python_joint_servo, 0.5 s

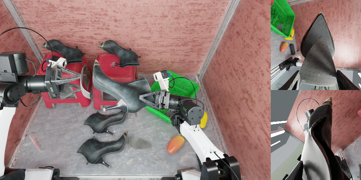R joints 11 72 48 81 -72 111, 222 -95 424, -1 97 23, 56 20 -80, 47. L joints -5 76 108 -61 70 -55, 240 123 485, 22 -96 -18, -8 -20 98, 65. Camera -121 -69 891, 63 -1 -78, 0 -100 1
right.servo_j([0.189, 1.256, 0.830, 1.408, -1.264, 1.929])
right.gripper.move(0.047)
left.servo_j([-0.081, 1.334, 1.882, -1.061, 1.228, -0.953])
left.gripper.move(0.065)

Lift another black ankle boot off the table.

right.servo_j([0.190, 1.244, 0.828, 1.400, -1.237, 1.917])
right.gripper.move(0.003)
left.servo_j([-0.081, 1.334, 1.882, -1.059, 1.228, -0.953])
left.gripper.move(0.060)
